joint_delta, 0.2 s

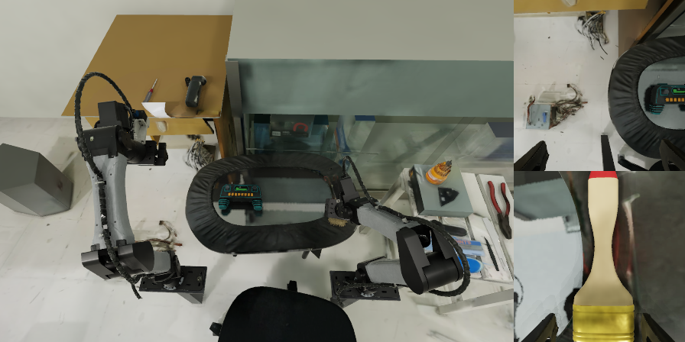R joints 19 76 29 -20 10 23, 257 -250 21, 42 -3 -91, -11 -99 -2, 67. L joints 13 77 99 -84 6 10, 274 353 312, 47 0 -88, 1 -100 1, 93. Camera -191 14 977, 54 3 -84, 4 -100 -2

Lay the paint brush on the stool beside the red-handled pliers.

R502507498503511503460 L500500500500500500501
